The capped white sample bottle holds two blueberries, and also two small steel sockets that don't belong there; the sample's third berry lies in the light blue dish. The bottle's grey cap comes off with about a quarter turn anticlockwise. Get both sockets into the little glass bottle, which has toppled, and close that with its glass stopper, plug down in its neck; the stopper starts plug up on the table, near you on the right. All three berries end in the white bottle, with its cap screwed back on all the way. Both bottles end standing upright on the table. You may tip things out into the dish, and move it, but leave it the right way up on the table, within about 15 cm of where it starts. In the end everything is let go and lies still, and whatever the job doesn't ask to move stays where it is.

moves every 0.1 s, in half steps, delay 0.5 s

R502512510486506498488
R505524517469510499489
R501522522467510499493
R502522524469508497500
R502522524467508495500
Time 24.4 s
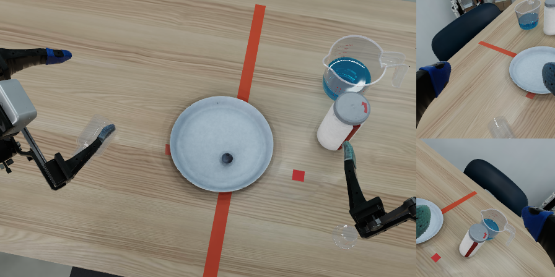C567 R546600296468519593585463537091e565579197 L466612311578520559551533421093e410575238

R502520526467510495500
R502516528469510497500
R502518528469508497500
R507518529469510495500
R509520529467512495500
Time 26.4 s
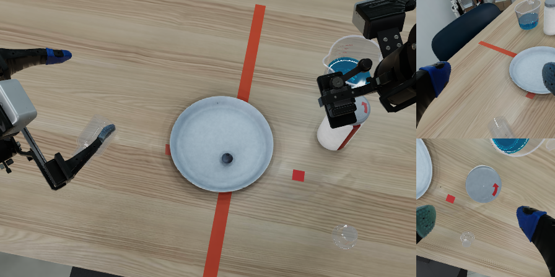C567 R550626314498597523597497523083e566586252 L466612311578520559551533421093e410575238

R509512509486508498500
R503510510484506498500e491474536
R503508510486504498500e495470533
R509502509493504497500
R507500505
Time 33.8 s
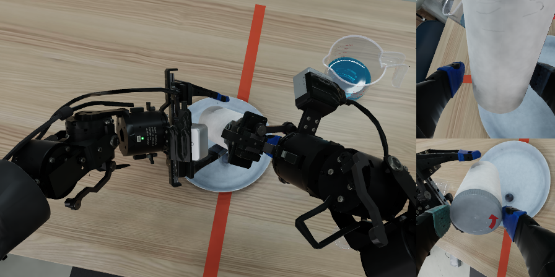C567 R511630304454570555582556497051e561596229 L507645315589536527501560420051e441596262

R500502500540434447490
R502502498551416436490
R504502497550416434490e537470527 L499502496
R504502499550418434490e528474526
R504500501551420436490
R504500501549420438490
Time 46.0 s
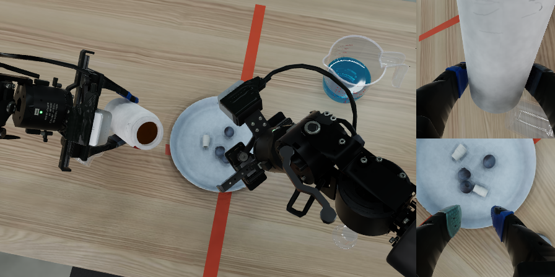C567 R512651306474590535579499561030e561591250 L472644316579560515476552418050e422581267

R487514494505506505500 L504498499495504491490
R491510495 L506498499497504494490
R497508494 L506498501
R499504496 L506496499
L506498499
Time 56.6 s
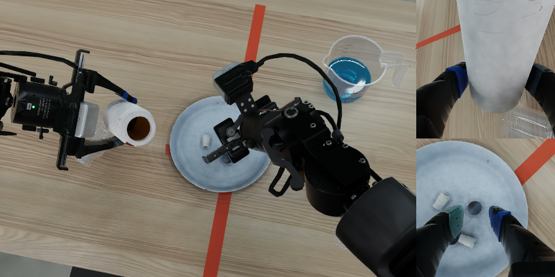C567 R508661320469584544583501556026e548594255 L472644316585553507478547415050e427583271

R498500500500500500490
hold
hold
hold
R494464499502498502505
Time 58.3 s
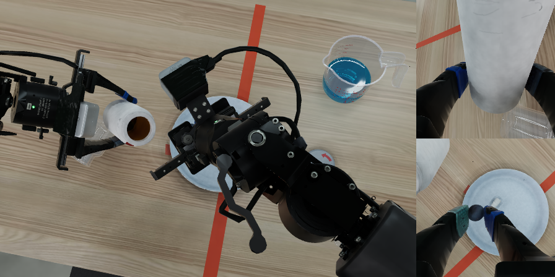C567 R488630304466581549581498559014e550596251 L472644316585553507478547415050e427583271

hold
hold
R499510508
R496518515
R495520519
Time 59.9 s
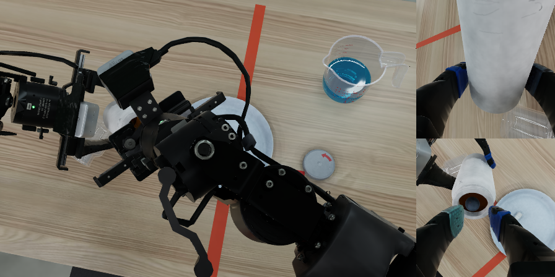C567 R479625304463579549579500561025e543597253 L472644316585553507478547415050e427583271

R545496491491472483500
R556530510493470481500
R546534511494484485500e534480513
R543536516494488487500e528480514
R545546515494478485500
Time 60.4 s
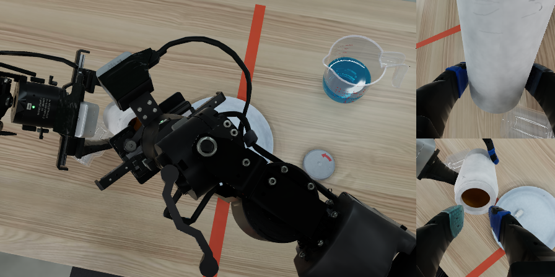C567 R480624301463583542574499567025e545596254 L472644316585553507478547415050e427583271

R544544511494482485500
R549546513492484485500
R547550513490478485500
R545544513492484485500
R542542512494484485500
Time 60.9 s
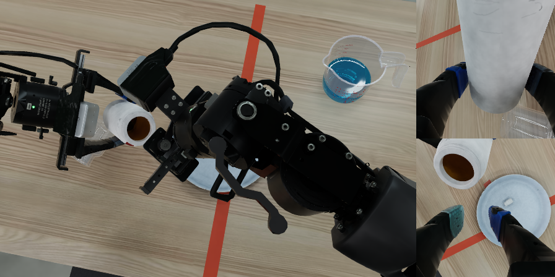C567 R491632303466590528556496582025e552591258 L472644316585553507478547415050e427583271

R538542508492480487500
R538540510492482487500
R526526508497490490500
R513522506497490492500
R510524502495488495500
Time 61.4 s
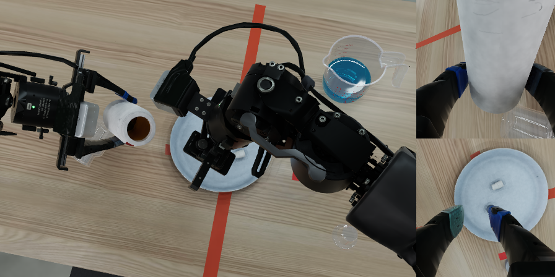C567 R500643306472595516541496591025e553588261 L472644316585553507478547415050e427583271

R513522504497490492500
R511518504499494494500
R505516503497494496500
R506514501497494494500
R507514503499494494500
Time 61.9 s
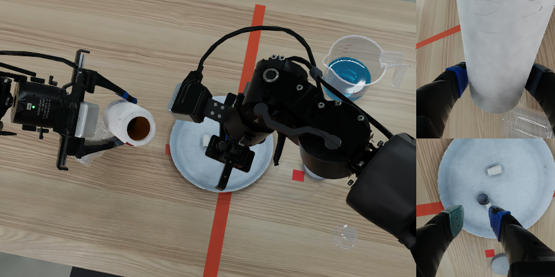C567 R506650307477597508531499595025e552587263 L472644316585553507478547415050e427583271

R505514503499492496500
R506512501497494496500
R504506501
hold
hold
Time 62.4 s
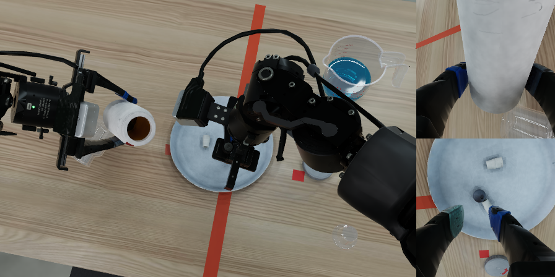C567 R507653307481598506526500596025e550587265 L472644316585553507478547415050e427583271

hold
hold
R494522501
R488544502
R490552498
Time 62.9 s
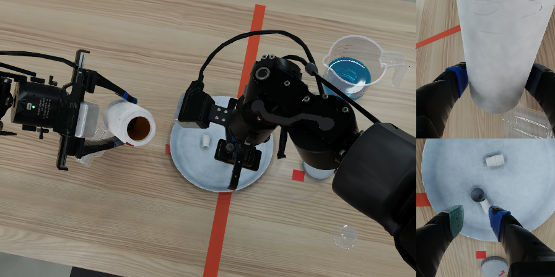C567 R508655307482598504524501597025e548587266 L472644316585553507478547415050e427583271

R493550493
R497532490
R498514490e491510491
R499506494500500500485
R497504492498502502485
R499504492498500500490
R499504494498500500495
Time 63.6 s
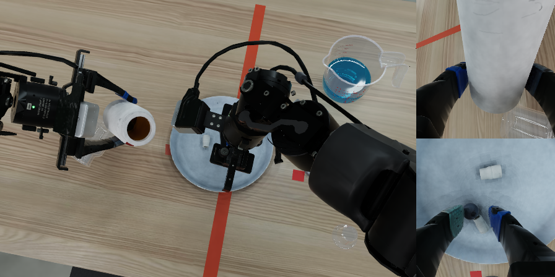C567 R507664309482598505524500597025e542587267 L472644316585553507478547415050e427583271

R501504496498500500495
R499502496500500500495
R499470496505512507505
R497440496508524513500
R486424490511530519500
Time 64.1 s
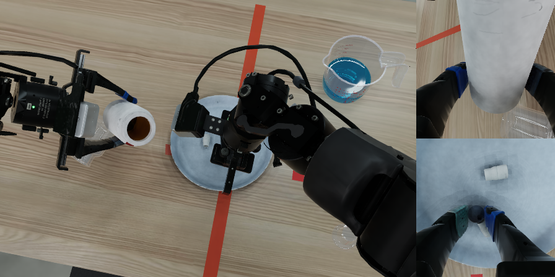C567 R506664309482598505523499597015e543588265 L472644316585553507478547415050e427583271

R475424484511532521500
R456428474512532523500
R447432472511532521500
R441434469509530521500
R439434469509530521500
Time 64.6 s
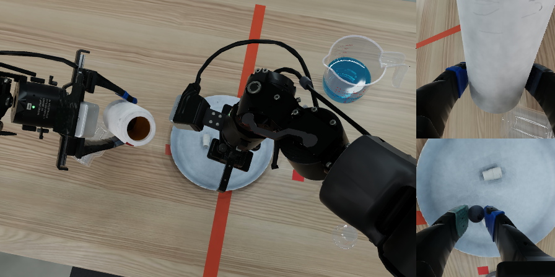C567 R504652309475596515538495592015e548590261 L472644316585553507478547415050e427583271

R439434471511530521500
R433432470512530523500
R436430481512530523500
R443428495510528523500
R463456496504516516500
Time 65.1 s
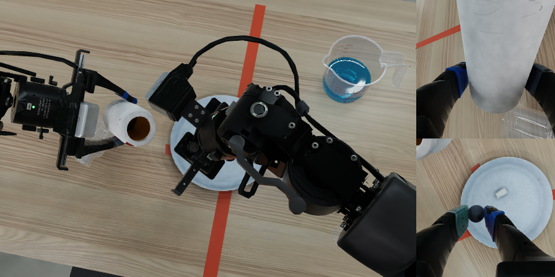C567 R491635304467588534564495576015e550594254 L472644316585553507478547415050e427583271

R483486493501504506500
R499504494
R501506494
R503504493
R503504493
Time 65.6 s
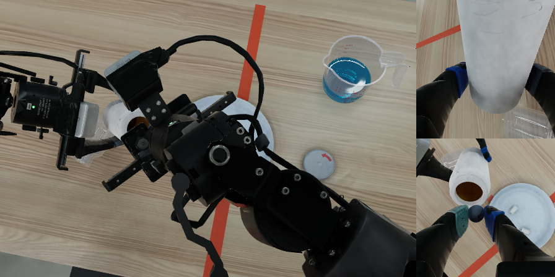C567 R479620302462578550579499561015e544597252 L472644316585553507478547415050e427583271

R503506495
R501506496
R501504496
R501504496
R501504496
R501504496
R501504496
R503504495
R503504495
R501504496
R501504496
R501504496
R501504496
R501504496
R501504496
R502502498
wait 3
R497510505
R494518511
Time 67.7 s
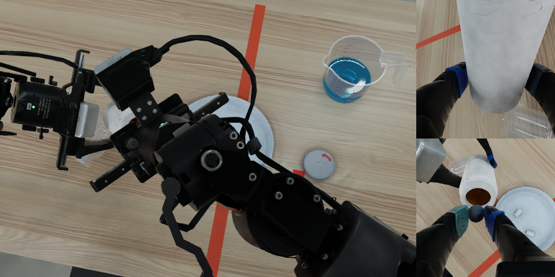C567 R479621302462578549579500561015e543597252 L472644316585553507478547415050e427583271

R490522514
R486520514
R489510508
R494502501
R496498499500498502514
R496498501500498502512
R496500501500500502508
hold
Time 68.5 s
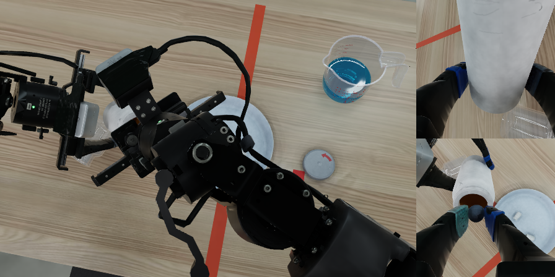C567 R478625305464579550580498560015e542597252 L472644316585553507478547415050e427583271

Re505496507
Re505496507
R523482490495494495540
R548468481490492487540
R539470488495494491533
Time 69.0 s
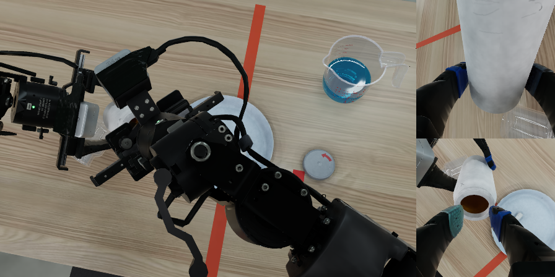C567 R478625304463579549580500560026e542597252 L472644316585553507478547415050e427583271

R543494505497496492514
R560516507492494489505
R577524512490496487500e555478504
R558516511495498491500e544478507
R559516515496496488500
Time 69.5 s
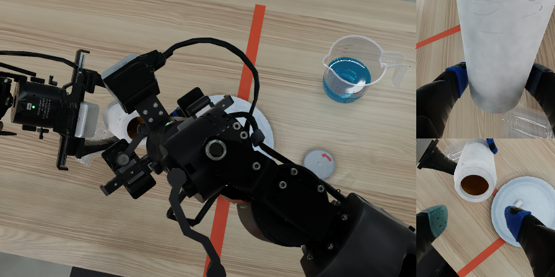C567 R483622300466583543577499563067e546596253 L472644316585553507478547415050e427583271

R565522512492494489500
R575528515490496487500
R557518515495498491500
R555516514495498491500 L514502500502498498490
R563518513493494491500 L531502501503496495490
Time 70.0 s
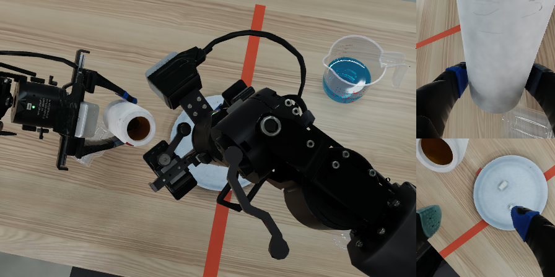C567 R497628300471590533573499569071e556592254 L472644316585553507478547415050e427583271

R577524514492496487500e535472503 L542502496503494493490
R557516514495498491500e527476506 L536498496503496493490
R556516512495496491500 L542500494503496493490
R562522511493494491500 L552502498505494491490
R577526512490496487500 L568500494504494489490
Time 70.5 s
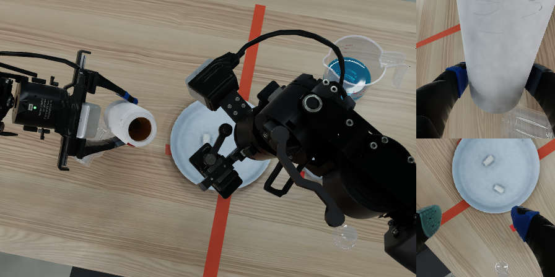C567 R512634302478595523569499572071e562588253 L474645316585553510479549415050e427583270

R556518510493498491500 L553500492503496491490
R552518510495496491500 L551498492502496490490
R558524509492494489500 L556500497505492491490
R569526512490496487500 L566500496504492489490
R552518510493498491500 L555498491502496490490
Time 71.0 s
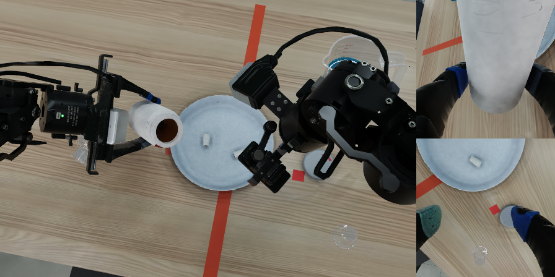C567 R527640303486598515566498575071e567584253 L486645316586548516486553416050e429586268

R534522509495498493500 L543500493503496491490
R519528507495496495500 L538498498503496493490
R513530506495496495500 L538498496501496494490
R505522507495496497500 L534498497501496494490
R505516507 L528498498501498494490
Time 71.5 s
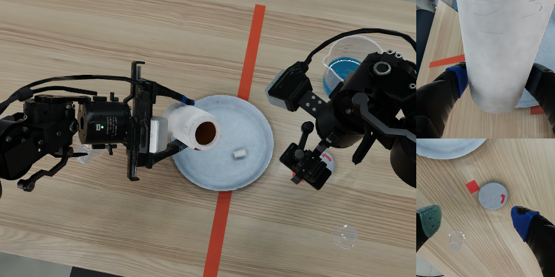C567 R539645304493600507563499578071e568583255 L496645315588542521492557418050e433590266

R503512508500498498500 L522498499501498496490
R505512505500496498500 L516500500
R503512506498496498500 L516500500502496498490
R503510508 L516500500
R502510510500498498500 L518500497
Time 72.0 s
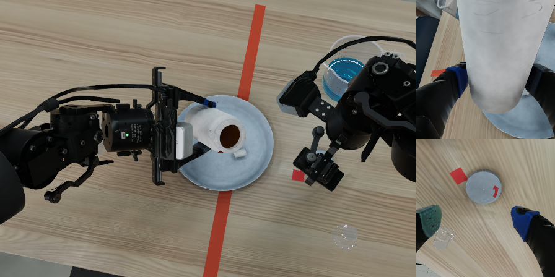C567 R544652304498600502561500579071e565583257 L504645315589538525497559419050e436592266

R499504508 L512498498
R497500507 L506498499
R497496507
R497496507
R497496507
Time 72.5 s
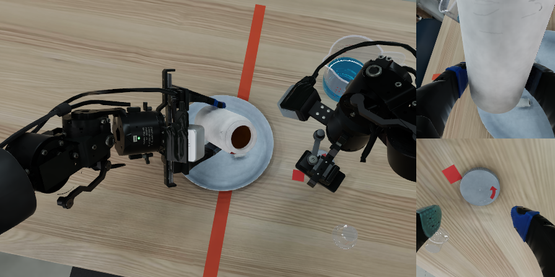C567 R545655304500600499560500580071e564584258 L507645315589538527499560420050e438593265

R497496507
R497496507
R497498505
hold
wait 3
R498522502
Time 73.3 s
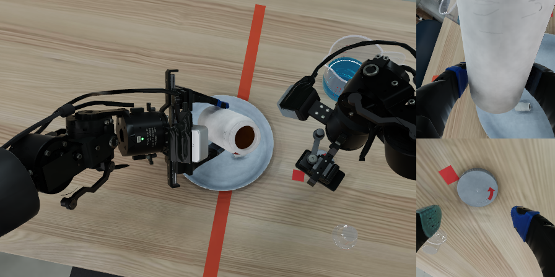C567 R545655305500600500560500580071e563584259 L507645315589537527499560420050e438593265

R498546502
R497556496
R497552492
R497532490
R498514490
R499504494498500500460
R501504494498500500460
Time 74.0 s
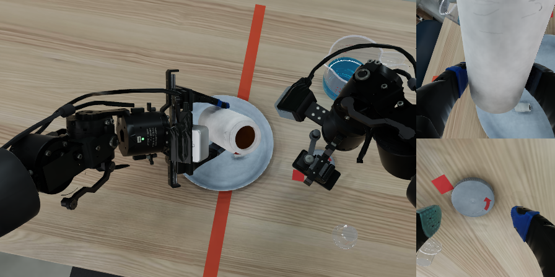C567 R545662307500600502560499580071e560585260 L507645315589537527499560420050e438593265

R501504494498500500467
R501504496498500500475
R501504496498500500475
R499502496500500500475
R499476496508490501490
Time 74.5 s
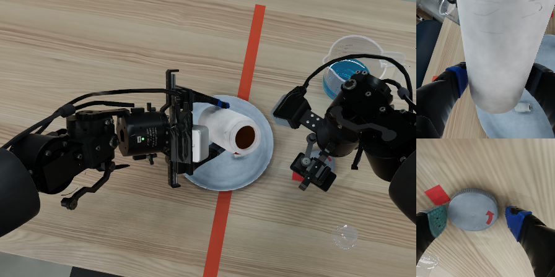C567 R544665306500600501560500580051e557586261 L507645315589537527499560420050e438593265

R500452498518480501490
R499442492523474503490
R496442484523474503490
R484444478523474503490
R476448477523474503490
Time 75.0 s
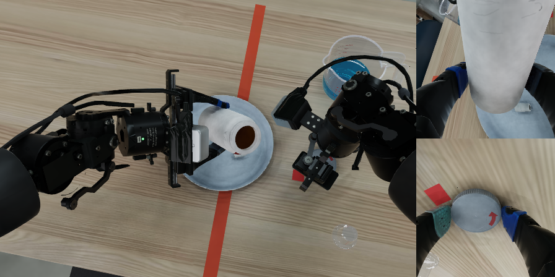C567 R543664307498600503557499582051e559585260 L507645315589537527499560420050e438593265

R472450474521472505490
R468450475521472505490
R468448475523474503490e524490462
R466450475523474505490e521490462
R464448475523474507490
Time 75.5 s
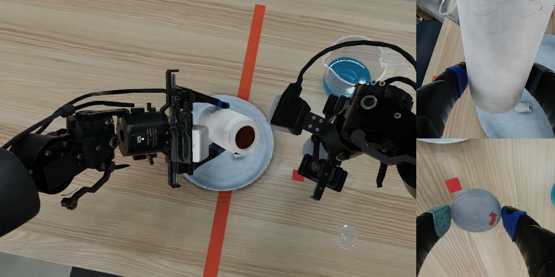C567 R539649305493597523537481591051e571581251 L507645315589537527499560420050e438593265

R468448477523472505490
R468448479523472505490
R468448477521474505490
R466450475521474503490
R466450477523474503490
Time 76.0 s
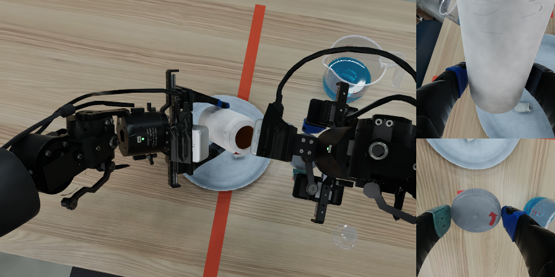C567 R529634300480589542513460591051e578577243 L507645315589537527499560420050e438593265

R472470486515482504490
R481492495507490503490
R486504502504494501490
R486506502504494501490e491516497
R484504502504494501490e491518497
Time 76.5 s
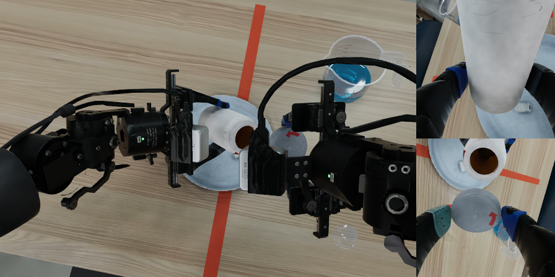C567 R520621296466578553495442582051e581574239 L507645315589537527499560420050e438593265

R484504502502496502490
R490502502
R496502501
hold
hold
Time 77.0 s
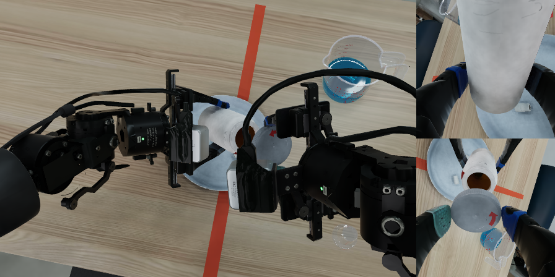C567 R517621297462575554490438578051e581574239 L507645315589537527499560420050e438593265

hold
R495518509502500500490
R489532518
R488526512
R487522508
R487522510
R491518507
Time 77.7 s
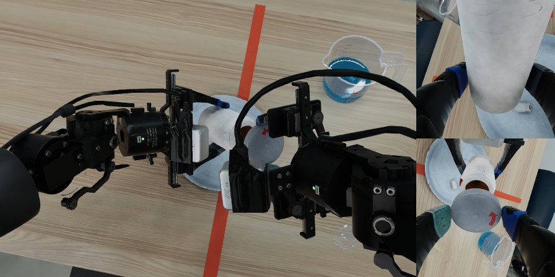C567 R515622299462574555489437577051e579577240 L507645315589537527499560420050e438593265

R491514505
R493512507
R493512507e488516498
R493512507e488516498
R495514507
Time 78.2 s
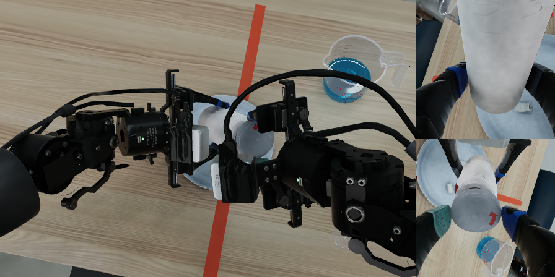C567 R513627301461574555489437577051e576580242 L507645315589537527499560420050e438593265

R495514509
R497510505 L504496497
R500506502 L508494497
R502502502 L511492494501502494490
R502502502485530521490 L511492494501504494490
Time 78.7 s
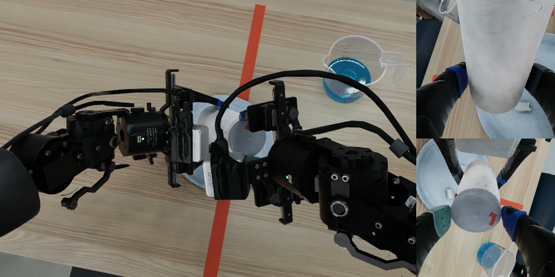C567 R511630303461574555489437577051e574583243 L507646315588538528499560420050e438593265

R502502502470558543490 L511494494
R504504501463570550490 L512494496
R504504501463570550490 L506498499
R504504501463572550490 L506498497
R504504501463572550490 L506498497
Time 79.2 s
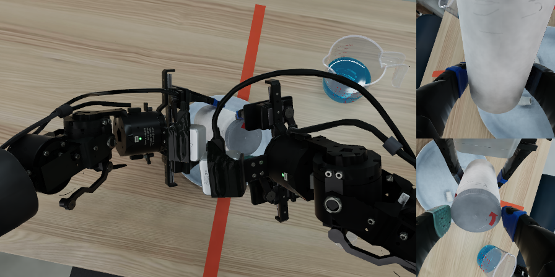C567 R510630303459574554505443582051e572585242 L506646315588538528500560420050e438593265

R502502500463572550490 L506496497
R502502500463572550490e458534464 L506496499
R502502500464570552490e452534463 L506496499
R500502498462570554490 L506496499
R502504498470554539490 L506498497
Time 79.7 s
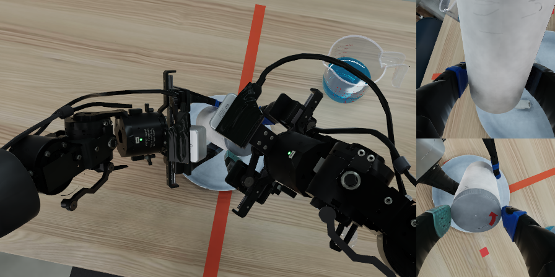C567 R510630304459573555566482573051e567590236 L507646315589537528500560420050e439594265

R502504500480538525490 L506498497
R500502500485530523490 L506496497
R500502498485530523490 L506496499
R500502498483530523490 L506496499
R500502498483530523490 L506496499
